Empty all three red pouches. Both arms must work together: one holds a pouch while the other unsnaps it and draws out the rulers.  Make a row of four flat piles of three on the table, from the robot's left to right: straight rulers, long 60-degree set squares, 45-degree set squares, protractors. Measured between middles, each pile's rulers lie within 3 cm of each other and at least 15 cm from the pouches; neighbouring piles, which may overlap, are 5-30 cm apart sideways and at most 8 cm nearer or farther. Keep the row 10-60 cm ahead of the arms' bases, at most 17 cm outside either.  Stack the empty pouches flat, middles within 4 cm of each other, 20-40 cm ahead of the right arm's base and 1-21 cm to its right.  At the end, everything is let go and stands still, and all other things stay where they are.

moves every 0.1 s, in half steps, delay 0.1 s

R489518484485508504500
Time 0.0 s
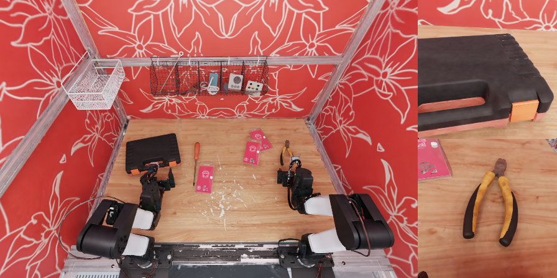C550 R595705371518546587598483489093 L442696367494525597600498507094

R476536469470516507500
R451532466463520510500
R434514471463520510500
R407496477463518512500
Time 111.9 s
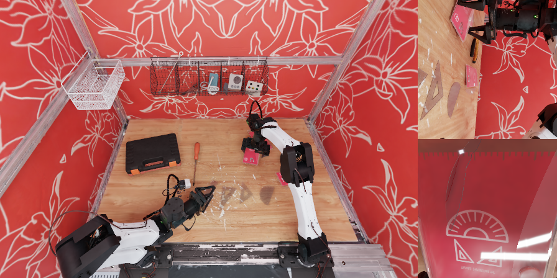C550 R556715401500600508596502472093 L501686336576515563513401508059

R493500512504500488500
R497512508499500484500
R502524497493502482500
R506526492492502481500
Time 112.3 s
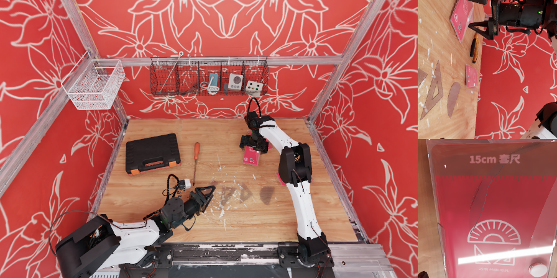C550 R555713405504599512596500472093 L501686336576515563513401508059

R507522490493502482500
R506514492495500486500
R505510494497500490500
R504510495498500493500
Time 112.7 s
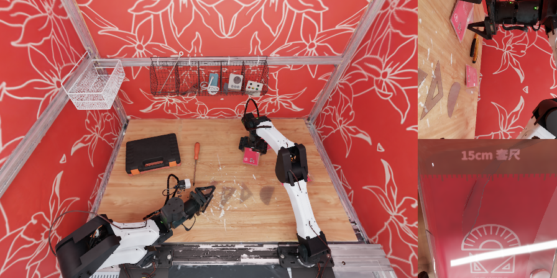C550 R555715404509599510596494471093 L501686336576515563513401508059

R502512497496500495500
R501512496496500495500
R500510497
R501506496
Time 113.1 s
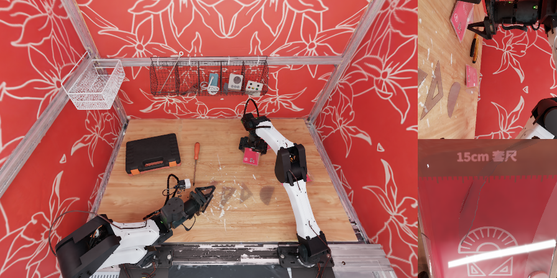C550 R556716404511599509595492471093 L501686336576515563513401508059

hold
hold
hold
R503500500500500500483
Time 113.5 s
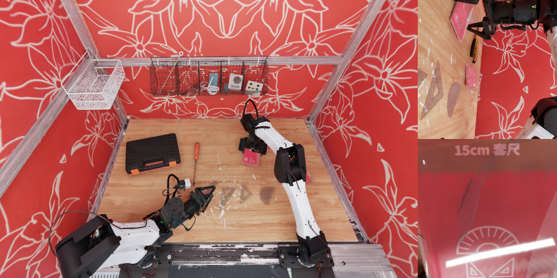C550 R556716404512599508595491471093 L501686336576515563513401508059

R503500500500500500483
R503500500500500500491
R503500500500500500492
R503500500500500500492
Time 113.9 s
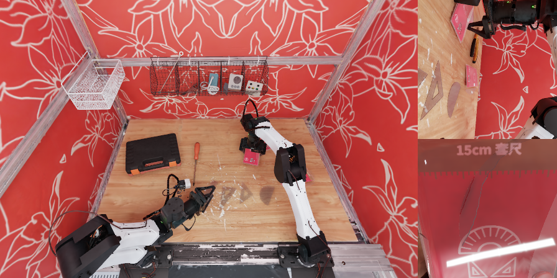C550 R556716404512599508595491471085 L501686336576515563513401508059

R503500500500500500492
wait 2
R507484480491502498490
R512470461482504497490
R496432462489516502490
R478400476501526508490
R444388465507538518490
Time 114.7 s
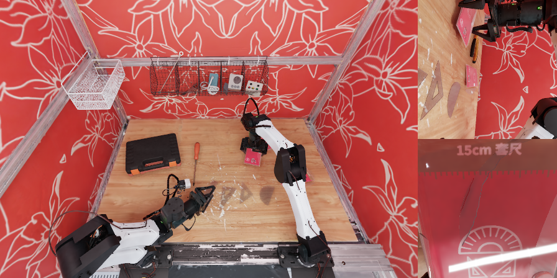C550 R556709401513599505594490467085 L501686336576515563513401508059

R413390439509546524490
R392412391500552527490
R385422361497558528490
R385432353497560528490
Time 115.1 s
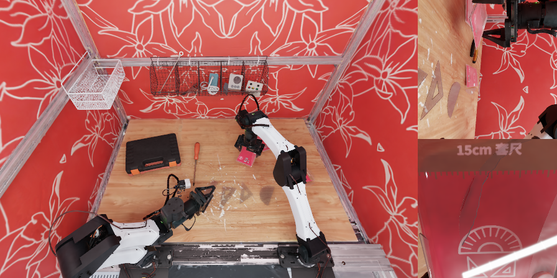C550 R543700387507600501585494448085 L501686336576515563513401508059

R386446362497562528490
R397458375498554526490
R406464382498548523490
R429466412498536519490
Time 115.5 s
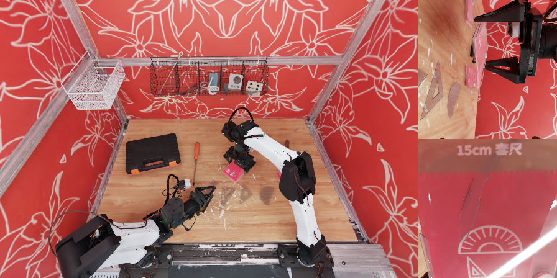C550 R528695364500600496572497431085 L501686336576515563513401508059

R448466439501526516490
R470470470503518512490
R486476485503512510490
R492476494503508510490
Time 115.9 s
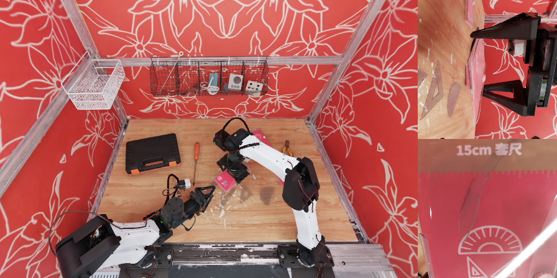C550 R522694356497600496566499424085 L501686336576515563513401508059

R495476496503504510490
R495476496503502510490
R494476495504502508490
R495476496504502508490
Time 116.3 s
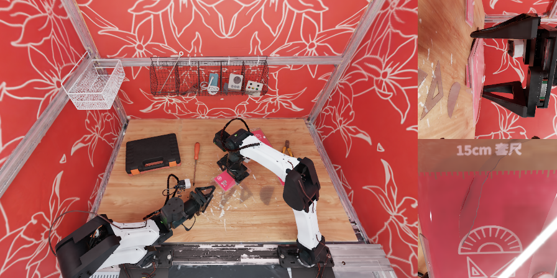C550 R521693356495600496565500424085 L501686336576515563513401508059

R497484498
R500496500
R500504500
R500506500
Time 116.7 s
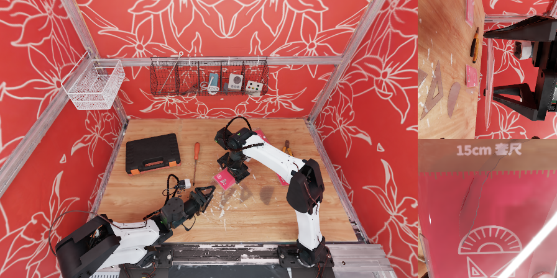C550 R521690356492600498564503423085 L501686336576515563513401508059

R500506500
R500504500
R500504500
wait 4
L510492510503498500500
L518486519506498499500
L534484531507498498500
L547472540509498494500
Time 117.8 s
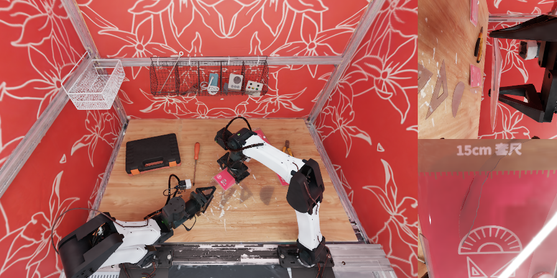C550 R521691356492600498564503423085 L503688337576518563516402510059

L549470542509498494500
L543474540510498493500
L535484534508498496500
L530494530507498498500
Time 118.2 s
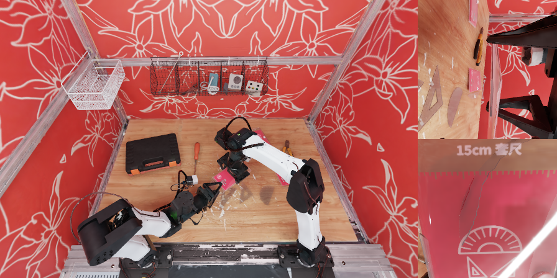C550 R521691356492600498564503423085 L509689342576519563516402510059

L520488523507498498500
L514480518508498496500
L508476513508498496500
L506478512508498496500
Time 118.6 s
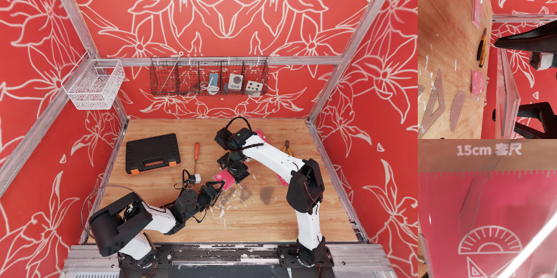C550 R521691356492600498564503423085 L511690343575520563517402510059

L507478510508498496500
L507478510508498496500
L506480509508498496500
L502488507
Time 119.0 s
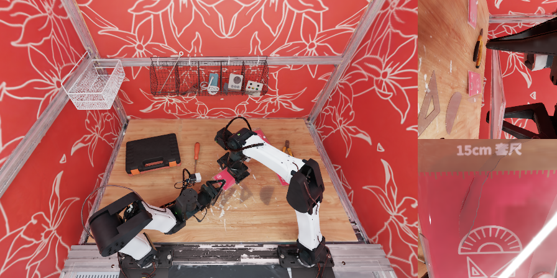C550 R521691356492600498564503423085 L512688344575517563516402508059

L500498503
hold
hold
L500502500500500500460
